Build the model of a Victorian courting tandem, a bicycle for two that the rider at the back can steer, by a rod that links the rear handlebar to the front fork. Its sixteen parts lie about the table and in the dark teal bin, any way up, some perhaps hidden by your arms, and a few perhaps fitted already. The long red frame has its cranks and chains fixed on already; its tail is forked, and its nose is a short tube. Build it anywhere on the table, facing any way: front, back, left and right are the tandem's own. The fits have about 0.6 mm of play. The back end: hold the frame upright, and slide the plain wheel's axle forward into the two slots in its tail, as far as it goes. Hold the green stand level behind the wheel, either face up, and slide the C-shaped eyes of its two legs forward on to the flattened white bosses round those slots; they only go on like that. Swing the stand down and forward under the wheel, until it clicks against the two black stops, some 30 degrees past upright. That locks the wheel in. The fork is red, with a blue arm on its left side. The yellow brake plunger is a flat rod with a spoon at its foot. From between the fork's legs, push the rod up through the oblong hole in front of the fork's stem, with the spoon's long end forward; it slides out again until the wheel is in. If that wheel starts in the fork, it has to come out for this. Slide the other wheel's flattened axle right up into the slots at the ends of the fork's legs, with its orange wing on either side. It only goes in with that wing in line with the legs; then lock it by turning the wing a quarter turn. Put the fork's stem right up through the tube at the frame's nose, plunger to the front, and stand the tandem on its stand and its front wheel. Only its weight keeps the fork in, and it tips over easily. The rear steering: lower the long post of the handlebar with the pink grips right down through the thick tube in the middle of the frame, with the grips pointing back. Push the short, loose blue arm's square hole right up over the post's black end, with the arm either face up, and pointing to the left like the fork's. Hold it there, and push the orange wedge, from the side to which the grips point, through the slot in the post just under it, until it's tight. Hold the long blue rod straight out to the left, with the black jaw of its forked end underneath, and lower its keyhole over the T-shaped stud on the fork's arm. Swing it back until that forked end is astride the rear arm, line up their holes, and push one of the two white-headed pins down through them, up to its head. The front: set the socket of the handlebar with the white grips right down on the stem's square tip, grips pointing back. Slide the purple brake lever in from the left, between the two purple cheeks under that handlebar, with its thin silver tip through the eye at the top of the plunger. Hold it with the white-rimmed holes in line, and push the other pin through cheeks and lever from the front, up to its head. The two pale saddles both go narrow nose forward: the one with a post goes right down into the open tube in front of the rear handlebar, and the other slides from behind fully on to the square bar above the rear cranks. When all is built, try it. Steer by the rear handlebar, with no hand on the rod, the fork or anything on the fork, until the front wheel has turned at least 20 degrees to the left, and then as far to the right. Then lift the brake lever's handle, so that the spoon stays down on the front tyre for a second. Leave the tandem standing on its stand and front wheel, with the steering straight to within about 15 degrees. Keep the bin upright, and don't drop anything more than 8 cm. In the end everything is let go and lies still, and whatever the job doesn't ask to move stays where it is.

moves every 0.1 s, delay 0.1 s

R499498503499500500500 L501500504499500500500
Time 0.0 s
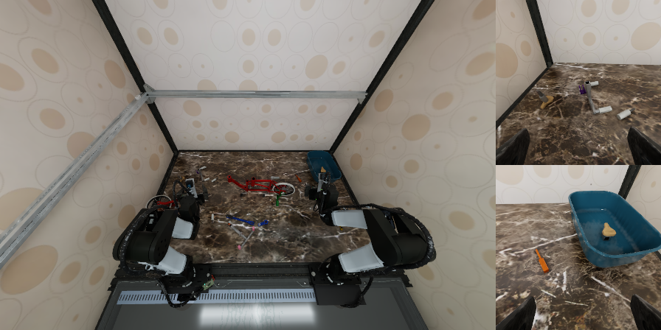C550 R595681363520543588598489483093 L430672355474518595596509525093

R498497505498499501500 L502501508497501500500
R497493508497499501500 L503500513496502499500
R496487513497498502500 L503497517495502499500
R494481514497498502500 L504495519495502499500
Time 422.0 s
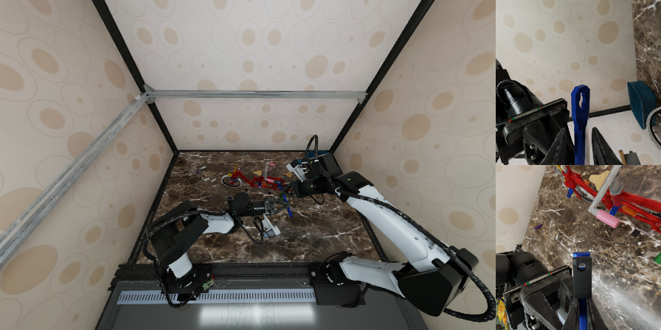C550 R535642328431569523571556543009 L542646316599492508504593535025

hold
hold
hold
L500500499500500500475
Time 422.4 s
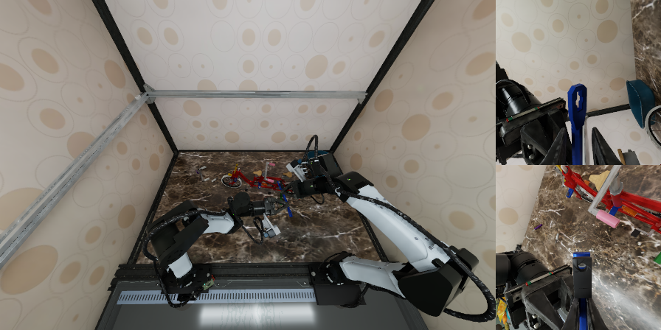C550 R535642328431569523571556543009 L542646316599493509504593536025

L500500500500500500475
L500501500499500500491
L500501500499500500492
L500501500499500500492
L500501500500500500492
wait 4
R500499500500500500514
hold
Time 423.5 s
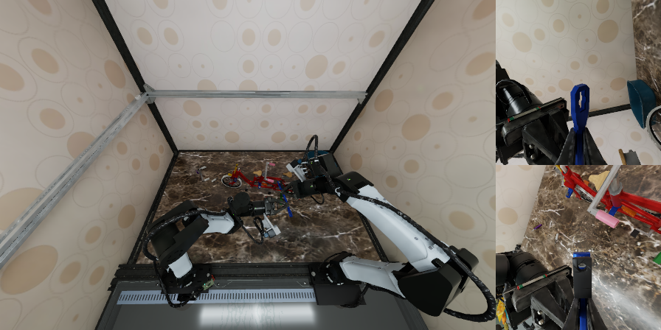C550 R535642328432569523571556543009 L542646316599492508504593536008

hold
R500499500500500500491 L499497499
R500499500500500500491 L499496499
R500499500500500500495 L499496499
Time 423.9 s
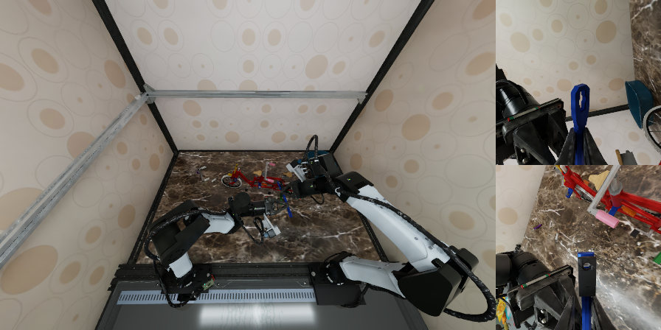C550 R536642329432570523571556542013 L542647316599493508504593535009

L499497499
R499499499 L499497499
L499497499
L499497499
L499497499
R499499500500500501519 L499497499
R499499500500500501519 L499497499
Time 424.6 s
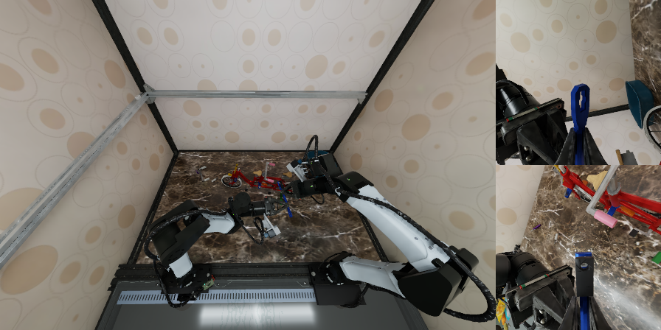C550 R536642329432570523571556542021 L542647316599493508504593535009

R499499500500500501510 L499497499
L499498499
hold
hold
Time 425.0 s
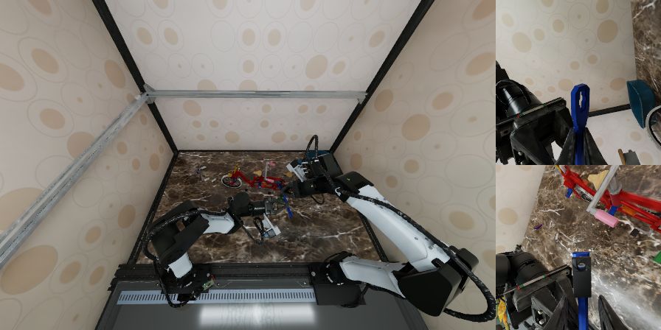C550 R536642328432569522571556542031 L542646316599492508504593536009

R502497500
R505495499
R508492498
R510489497
R511485495
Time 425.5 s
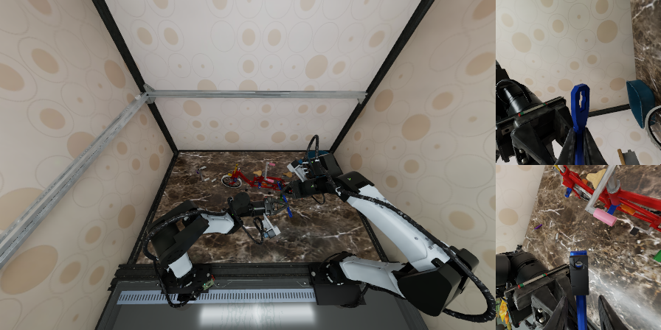C550 R537642328432570522571557540031 L542646316599493508504593536009

R511482494
R512482493503498499500
R513484493
R509488494
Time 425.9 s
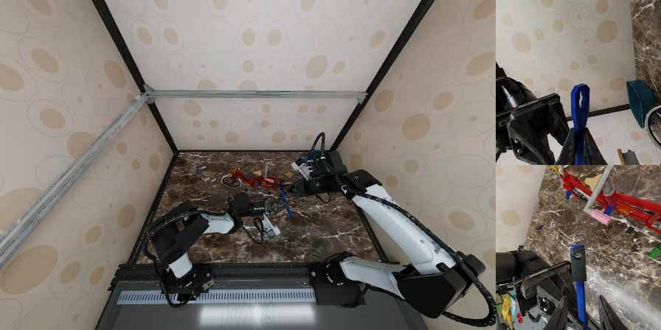C550 R540638328432569523571557540031 L542646316599493508504593536009

R506492495
R503494495
R502495496
R502494498
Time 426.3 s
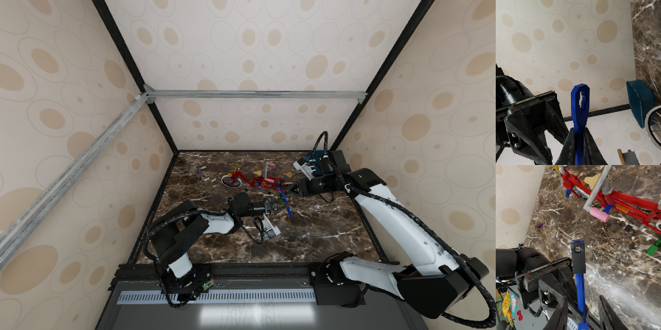C550 R541637327432570522572557540031 L542646316599493508504593536009

R502494498
R502494498
R501496499
R501498500
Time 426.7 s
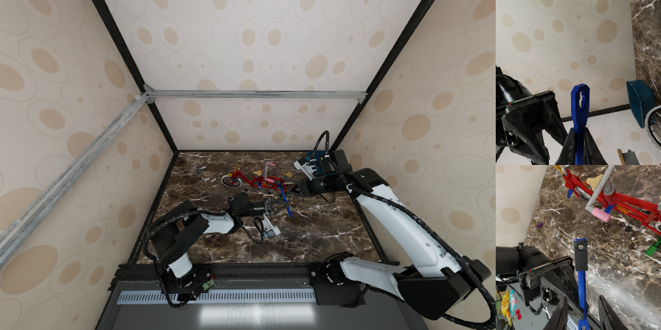C550 R541636326432569523571556543031 L542646316599493508504593536009

hold
hold
hold
hold
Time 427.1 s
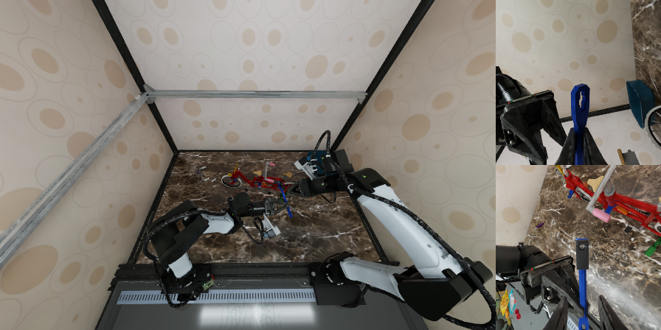C550 R542635326432569523571556543031 L542646316599493508504593536009

L492494501
L483488502
L471481503
L464479504
L472488502498501502492
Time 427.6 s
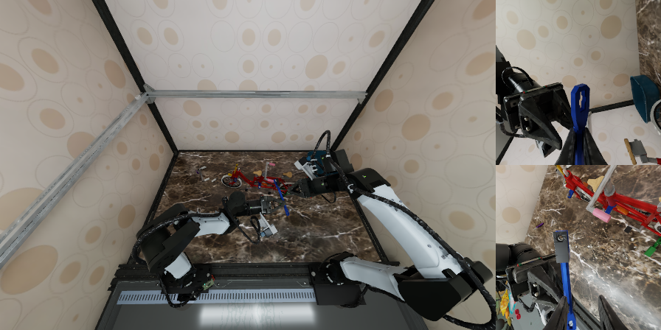C550 R542635326432569523571556543031 L536641317599490510505592538009

L472494501492502504492
L469499503486502506492
L470502505484502506492
R496507503497500500500 L477505509479501506492
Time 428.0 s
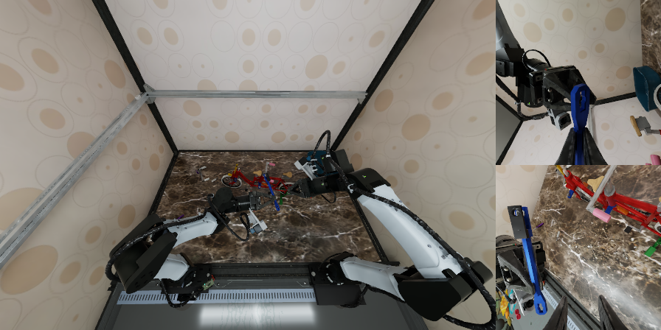C550 R542635326432569523571556543031 L524633319599490514505593536009

R493514506496500500500 L485513512474501507492
R488523510493499500500 L489518517469499508492
R485529511492499500500 L490514520468498507492
R482537511490499500500 L493509521468497505492
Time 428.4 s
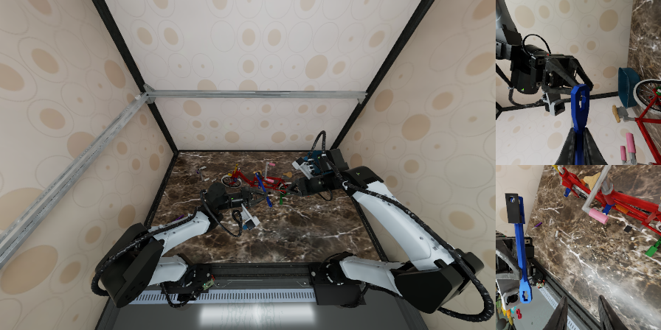C550 R540639329432571520571557541031 L520636322598497517500598517009

R480542509489498499500 L494507522468496504492
R481541506489498499500 L495509522468495503492
R482539505490499499500 L495510523468495503492
R485533502492499500500 L495512524468493503492
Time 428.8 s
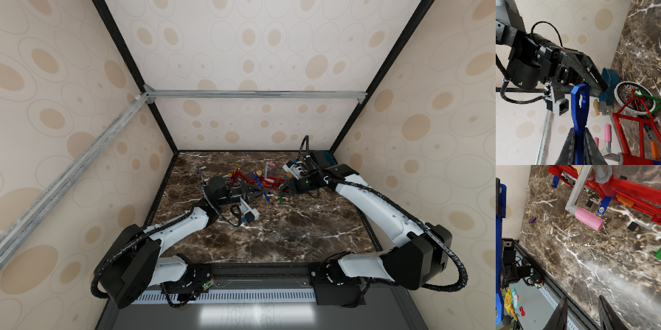C550 R535652333433574510572560535031 L518637328597506522497599488009

R487530500493499500500 L496514526468492504492
R491521498495500500500 L496517526467492504492
R495514496496500500500 L495519526467491504492
R497509495 L493519525467490504492
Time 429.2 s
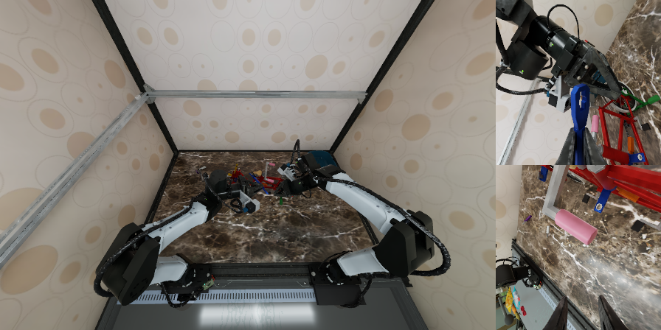C550 R532657334433574506571561534031 L517639334596513526496594466009

R498508495 L492519524467490503492
R498508494497500500500 L491518523467490503492
R498509494497500499500 L491518523468489502492
R499508494 L491518521468489502492
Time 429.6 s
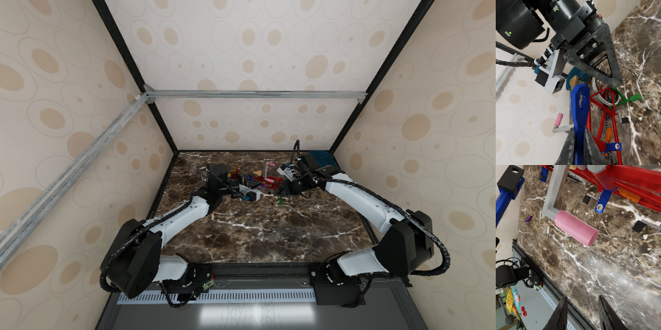C550 R532657334433574506571562533031 L514642340593523530499581442009

R499505497 L490518520468489502492
R500503499 L489518519468488502492
L488517518469488502492
L491515513476491501492
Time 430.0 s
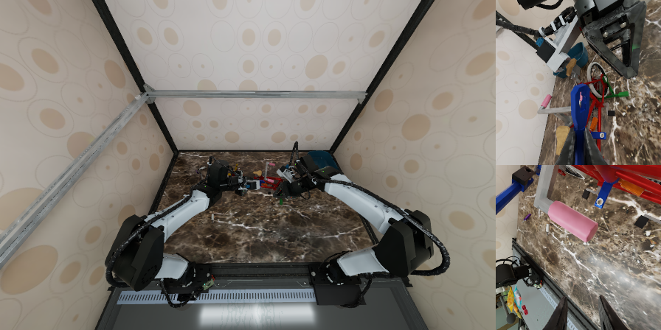C550 R531659333433574505571562532031 L512645345589532533506563423009

L492514511478491501492
L492513510480492501492
L492511512480492501492
L493508511485494501492
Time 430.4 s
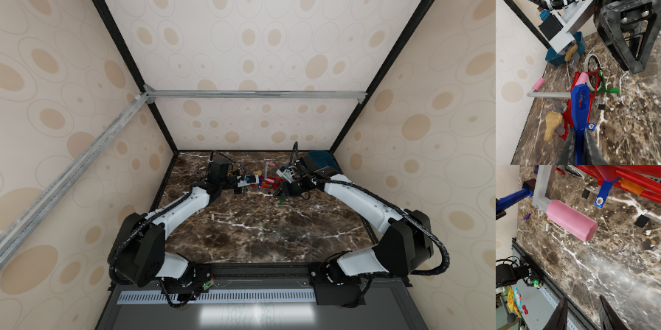C550 R531659333433574505571562532031 L510648347586539534512548413009

L493509510485494501492
L493510508484494501492
L492509510483493500492
L493508509485493500492
